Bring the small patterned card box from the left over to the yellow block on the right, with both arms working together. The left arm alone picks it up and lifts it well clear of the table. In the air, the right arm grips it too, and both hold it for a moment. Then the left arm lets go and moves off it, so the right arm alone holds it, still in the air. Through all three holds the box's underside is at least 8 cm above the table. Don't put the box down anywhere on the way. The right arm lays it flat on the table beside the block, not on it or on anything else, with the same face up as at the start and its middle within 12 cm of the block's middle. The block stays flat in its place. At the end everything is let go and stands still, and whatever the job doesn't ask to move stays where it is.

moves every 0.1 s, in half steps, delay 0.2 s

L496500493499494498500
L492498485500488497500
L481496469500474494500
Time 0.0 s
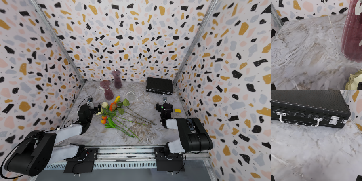C550 R567674361525539588596481481098 L406668356485532594598516510099

L472494453501462492500
L460496442499450490500
L452502436498444489500
L445510431495440488500
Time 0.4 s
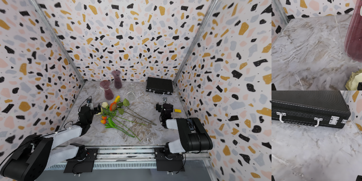C550 R567674361525539588596481481098 L405666352477531592597513520099

L441514430495438488500
L439514428494436490500
L441508430496436490500
L443500433499436490500
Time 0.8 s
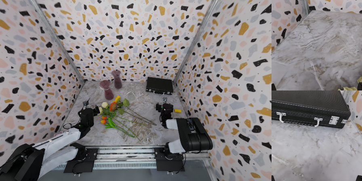C550 R567674361525539588596481481098 L400667344457534584590508543099

L443498430501436492500
L442500428499436493500
L442502426499438493500
L443508423498438494500
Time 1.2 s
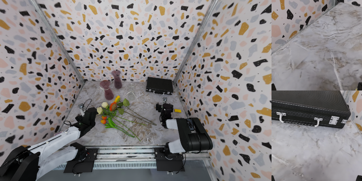C550 R567674361525539588596481481098 L394667336438539569575502566099

L441508421496440495500
L441508421497440497500
L440504420497440497500
L438502421496440498500
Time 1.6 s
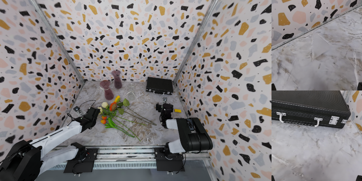C550 R567674361525539588596481481098 L388669328425544549554498584099

L440500423496442498500
L444502424496444498500
L449506427495446497500
L452508430495446494500
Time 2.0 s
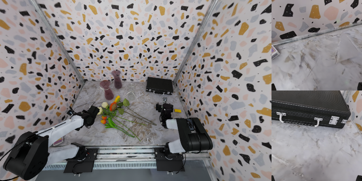C550 R567674361525539588596481481098 L380672319416548526527495596099

L453510432493446492500
L455510433492448491500
L457512434489450491500
L473506449489466494500
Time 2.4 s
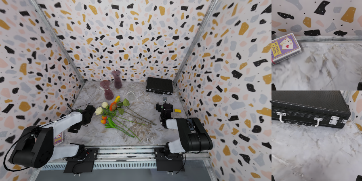C550 R567674361525539588596481481098 L372674311415552502499494600099

L477504453489470494500
L479504458490472495500
L474504456489470494500
L483500462488478495500
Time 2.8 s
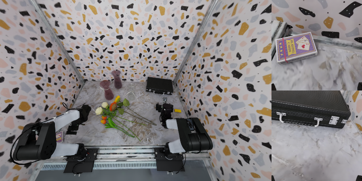C550 R567674361525539588596481481098 L368677305419556486478494597099

L488498468489482496500
L489498470487484498500
L487498467486484496500
L487498467486484496500
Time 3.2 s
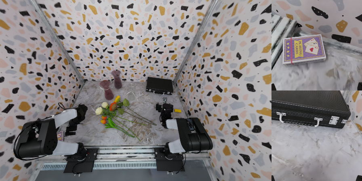C550 R567674361525539588596481481098 L364679302423559476466494594099

L488496468486484496500
L489496470486486496500
L492496473486488496500
L496494474487492498500
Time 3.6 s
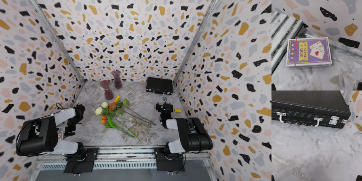C550 R567674361525539588596481481098 L362680300426560470458495591099

L500492479487496498500
L500490479487498498500
L500490479487498498500
L500488479487498498500
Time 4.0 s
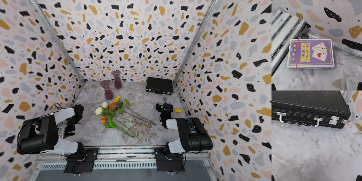C550 R567674361525539588596481481098 L361681299428560467455495589099

L500490482487500498500
L501492486489500499500
L501494489492500499500
L500496494
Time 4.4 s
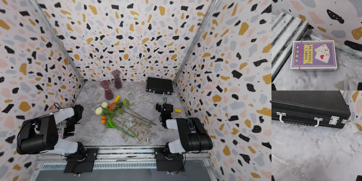C550 R567674361525539588596481481098 L361680298428560465454498589099

L500498497
hold
hold
hold
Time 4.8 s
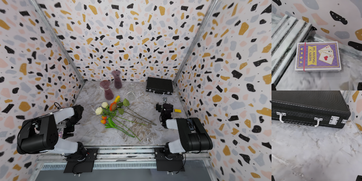C550 R567674361525539588596481481098 L362680297429559463454501589099

hold
L492510499
L485520495
L472538490
L467550484501502502500
L467550489
L467542499504508505500
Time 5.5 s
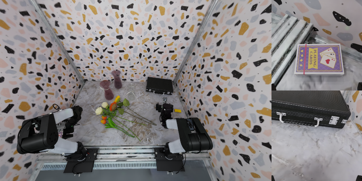C550 R567674361525539588596481481098 L359683294430559461452502588099

L471534507504508505500
L474528507504508505500
L476524506504506505500
L479520503504506505500
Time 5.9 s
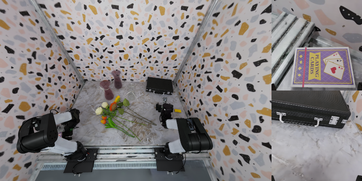C550 R567674361525539588596481481098 L355689292430559461453502588099

L484516503503504503500
L487514503
L487514501
L486516496
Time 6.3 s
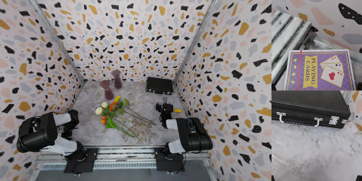C550 R567674361525539588596481481098 L353692292429559462453501588099

L489514496
L490510501
L494506502
L496504501
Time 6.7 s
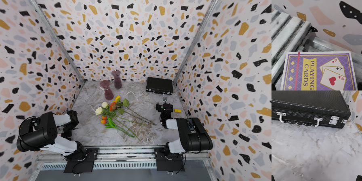C550 R567674361525539588596481481098 L352693291429560462453501588099

L497504500
L497504497500502503495
L499502498500502503495
L497500500500502503490
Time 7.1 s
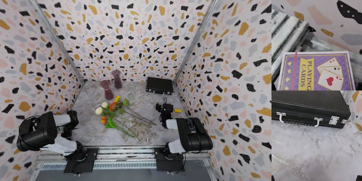C550 R567674361525539588596481481098 L351694292429559463454500589098

L498500501501500502490
L498500501500500500490
L500500500500500500490
L500500500500500500495
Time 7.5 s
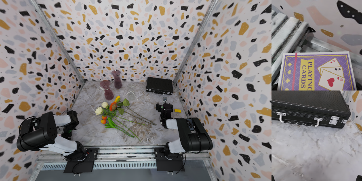C550 R567674361525539588596481481098 L351694291428559463455500589088

L500500500500500500495
L500500500500500500495
L500500500500500500505
hold
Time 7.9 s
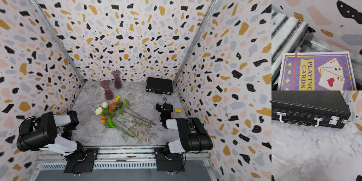C550 R567674361525539588596481481098 L351694292428559463455500589088

hold
R496496498 L503488513
R490494495 L508478527
R486490493497500503500 L514460549500506500500
R482486492495500504500 L520446565498512501500
R483484493494500505500 L524444561497514500500
R483484493488502508500 L532442554493520501500
R481482493485502510500 L537440550490526501500
